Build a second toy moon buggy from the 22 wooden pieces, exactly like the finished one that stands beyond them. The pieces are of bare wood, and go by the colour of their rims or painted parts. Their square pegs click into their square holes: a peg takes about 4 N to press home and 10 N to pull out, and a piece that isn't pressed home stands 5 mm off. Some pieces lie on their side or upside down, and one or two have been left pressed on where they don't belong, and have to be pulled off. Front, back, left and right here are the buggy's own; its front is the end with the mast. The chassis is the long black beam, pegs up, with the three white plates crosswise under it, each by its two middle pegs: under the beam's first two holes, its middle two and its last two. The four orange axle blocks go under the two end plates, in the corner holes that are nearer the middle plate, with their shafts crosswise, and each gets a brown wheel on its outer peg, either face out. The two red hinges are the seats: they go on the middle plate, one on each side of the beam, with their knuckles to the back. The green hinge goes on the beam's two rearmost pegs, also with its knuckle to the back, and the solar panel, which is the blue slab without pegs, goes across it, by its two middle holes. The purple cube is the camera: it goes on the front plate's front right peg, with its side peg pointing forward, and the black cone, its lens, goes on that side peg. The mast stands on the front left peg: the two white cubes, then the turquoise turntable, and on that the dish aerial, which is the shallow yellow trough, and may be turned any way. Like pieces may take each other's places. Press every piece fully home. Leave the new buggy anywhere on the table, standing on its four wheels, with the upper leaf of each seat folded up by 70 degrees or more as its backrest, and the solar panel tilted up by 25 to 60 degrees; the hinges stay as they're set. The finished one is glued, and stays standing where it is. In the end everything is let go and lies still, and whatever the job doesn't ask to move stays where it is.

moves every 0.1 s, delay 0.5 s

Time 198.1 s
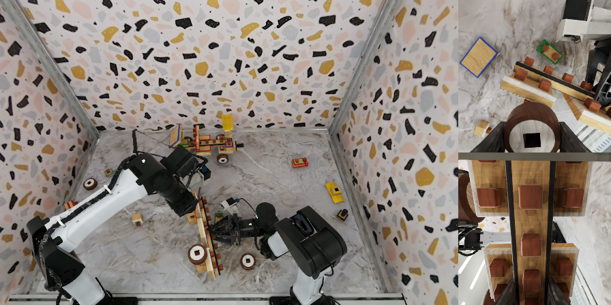C550 R474691329401502488502600497031 L460675347519597517562501422051

R499494501503500501490 L499497499
R500495501503500501490 L500498498
R500495501503500501490 L500499498
R500495501 L500499498
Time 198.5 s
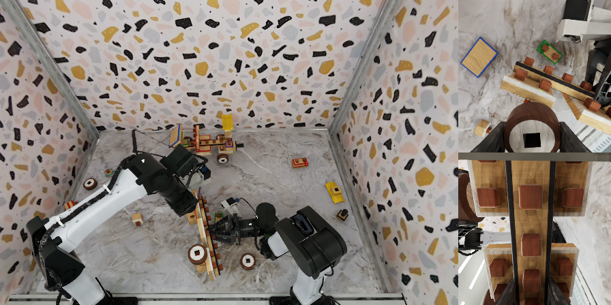C550 R474691329401502488502600497031 L460675347519597517562501422051

R499495500
R499496500
R499496501
R500497501
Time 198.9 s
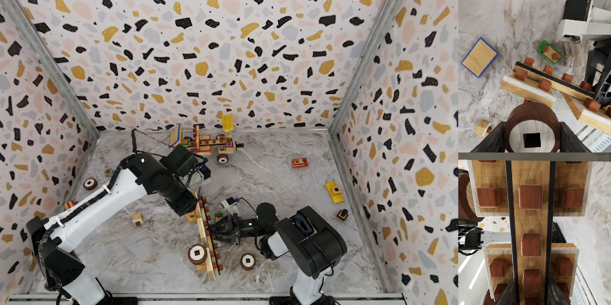C550 R474690330401501488501600498031 L460674347519597517562501422051

R500497501
R499497501
R499497501
R499497501 L499495499
R500497501 L498489498500500499490
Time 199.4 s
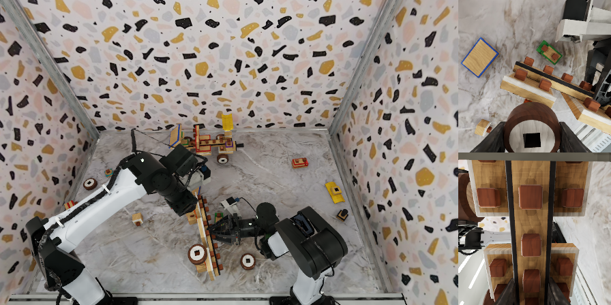C550 R474690329401501488502600498031 L460674347520597517562501422051

R500498501 L499481498
L499476498
R500503499 L499481499
R501509498494500497490 L500492501
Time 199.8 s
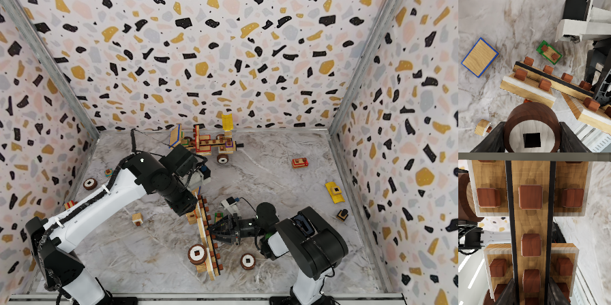C550 R474690330401501488501600499031 L460674347520597517562501422051

R501512498492500497490 L500503501
R501511498492500497490 L501505503
R501511498492500497490 L502503505
R501511498493500497490 L503503505
